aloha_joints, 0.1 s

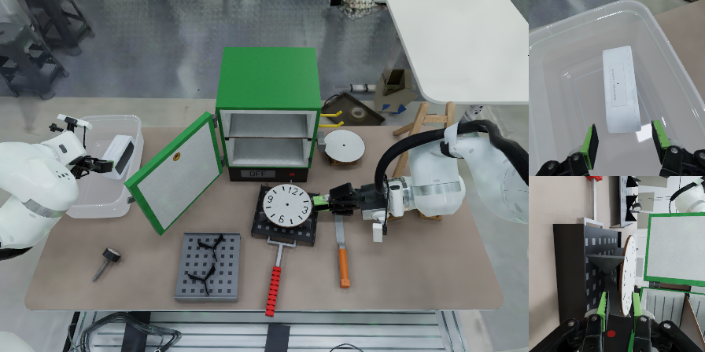R joints -10 10 16 -140 85 105 123, 438 -133 80, -3 98 -21, 0 21 98, 30. L joints -34 -12 40 -149 -38 175 56, 558 477 102, 61 -12 -79, -22 -98 -2, 65. Camera 1 -1 867, 56 1 -83, 1 -100 -1
[-0.593, -0.216, 0.696, -2.593, -0.665, 3.062, 0.984, 0.75, -0.180, 0.171, 0.275, -2.442, 1.484, 1.827, 2.141, 0.34]

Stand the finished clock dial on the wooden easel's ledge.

[-0.593, -0.216, 0.696, -2.593, -0.665, 3.062, 0.984, 0.75, -0.162, 0.179, 0.289, -2.440, 1.512, 1.850, 2.133, 0.35]
